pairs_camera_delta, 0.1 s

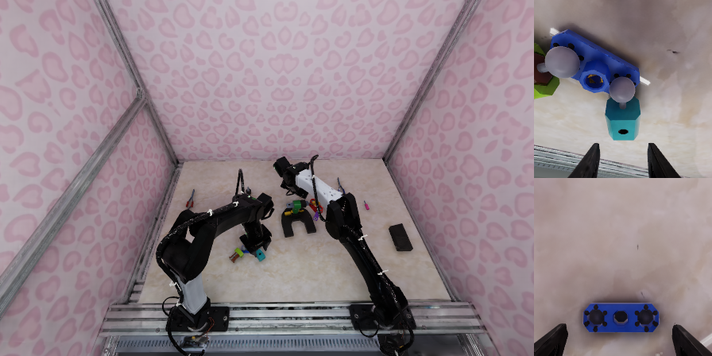R 146 53 1064, 28 24 93, 84 41 -36, 84. L -27 276 843, 16 80 57, 84 -42 35, 41. Camera 872, -1 -66 -75

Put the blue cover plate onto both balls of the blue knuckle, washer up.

R: position x=+4 y=+3 z=+13 rotation rx=-0.7 ry=-0.4 rz=-0.4 grip=+1 | L: rotation rx=+0.0 ry=+0.0 rz=+0.0 grip=+1
